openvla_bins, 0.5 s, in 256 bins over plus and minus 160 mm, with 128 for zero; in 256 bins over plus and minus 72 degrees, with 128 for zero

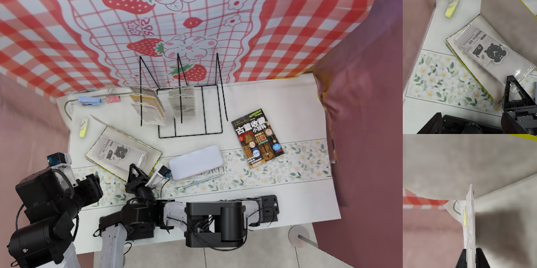R -240 119 816, -45 -77 44, 28 35 89, 10. L -324 137 647, -16 -20 97, 94 -34 8, 59. Camera 910, 0 -22 -98

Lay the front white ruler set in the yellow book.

128 128 128 128 129 128 42 128 128 128 128 128 128 161
